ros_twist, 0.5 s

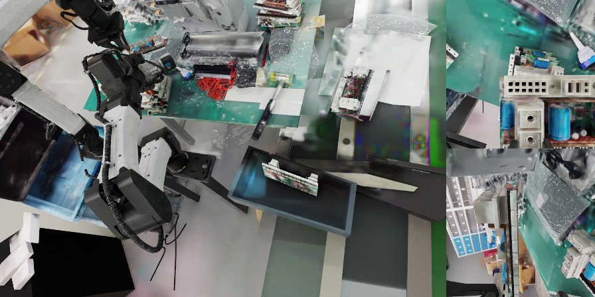R 237 -34 184, 86 35 -38, -35 -13 -93, 41. L 273 40 204, 6 4 -100, 40 -92 -1, 15. Camera -169 -576 668, 31 39 -87, 26 -91 -32

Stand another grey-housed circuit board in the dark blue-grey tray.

right_twist: {linear: {x: 0.000, y: 0.000, z: 0.000}, angular: {x: -0.01, y: 0.01, z: 0.00}}
right_gripper: {position: 0.042}
left_twist: {linear: {x: 0.000, y: 0.000, z: 0.000}, angular: {x: 0.00, y: 0.00, z: 0.00}}
left_gripper: {position: 0.000}
